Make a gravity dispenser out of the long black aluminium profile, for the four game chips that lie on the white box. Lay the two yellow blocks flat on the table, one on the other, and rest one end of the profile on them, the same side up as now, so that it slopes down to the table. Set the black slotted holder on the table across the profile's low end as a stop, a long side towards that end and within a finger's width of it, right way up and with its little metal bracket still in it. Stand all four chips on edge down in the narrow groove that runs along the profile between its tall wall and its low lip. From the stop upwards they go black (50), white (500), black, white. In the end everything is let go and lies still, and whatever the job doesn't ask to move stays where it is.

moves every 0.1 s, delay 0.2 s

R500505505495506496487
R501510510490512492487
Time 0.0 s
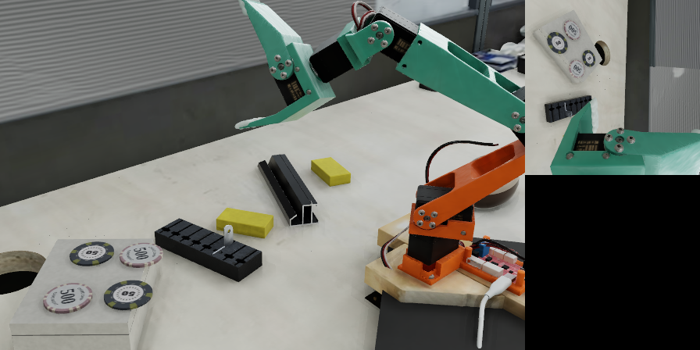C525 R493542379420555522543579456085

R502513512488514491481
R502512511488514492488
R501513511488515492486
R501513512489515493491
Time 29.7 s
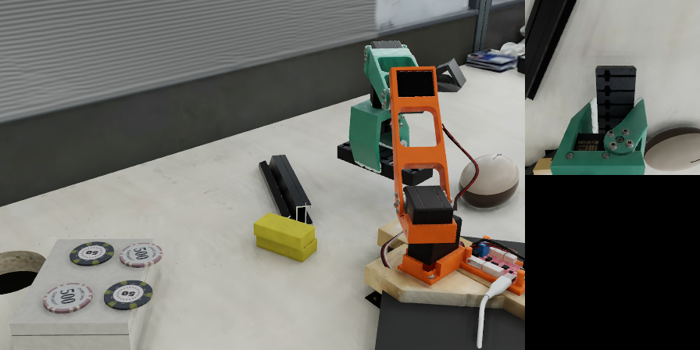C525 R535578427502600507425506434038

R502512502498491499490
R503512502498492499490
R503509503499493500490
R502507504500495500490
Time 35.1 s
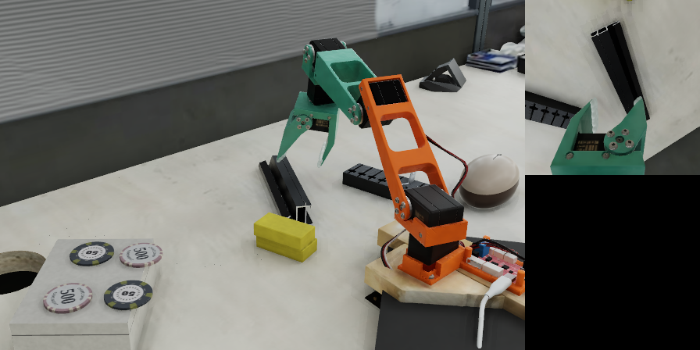C525 R512575428495598521598509484037

R492503499502487498500
R491503498503486498500
R490502499504483498500
R494502498501489498500
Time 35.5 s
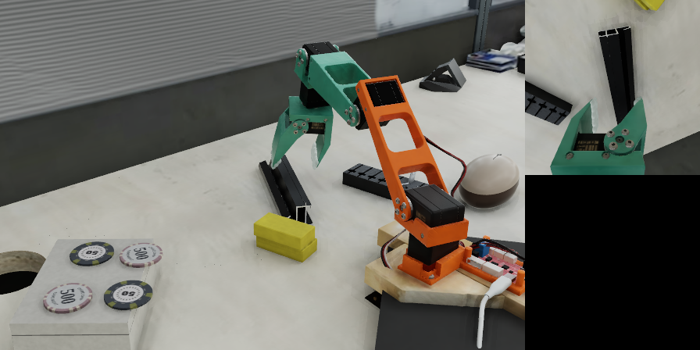C525 R509576428493597524600506505037

R496499499501496500500
R497499499
R497499499
R497499500
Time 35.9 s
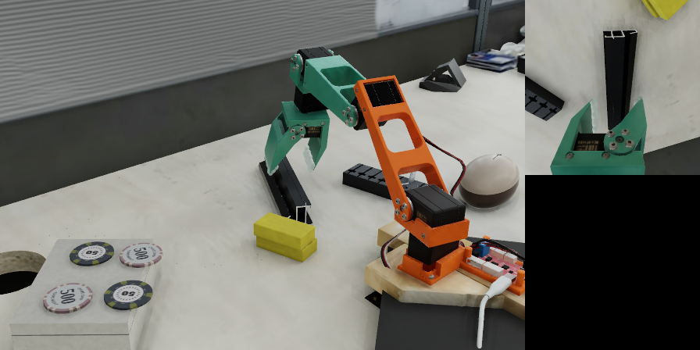C525 R508577427492597524599504516037

R497499499
R498499499
hold
hold
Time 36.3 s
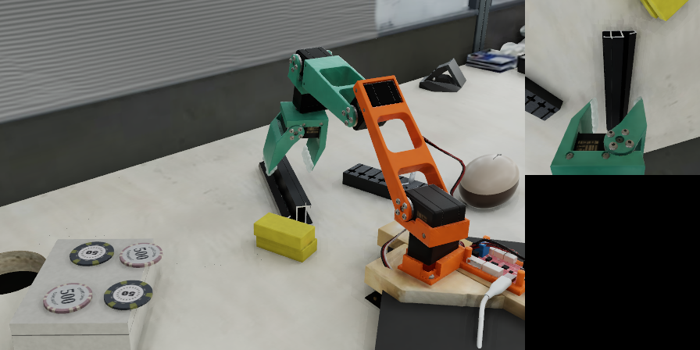C525 R507577427492597524598504517037

hold
R499504501499501500500
R499507501499502500500
R499511501
R500513500
R501511499
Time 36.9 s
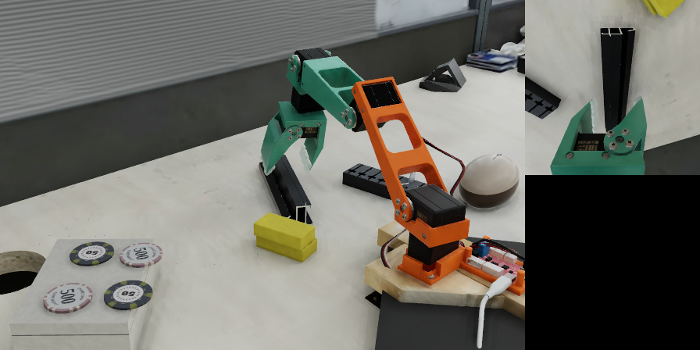C525 R507578428491596526598504518037

R501507499
R500503500
R500503499
R500502499500501500464
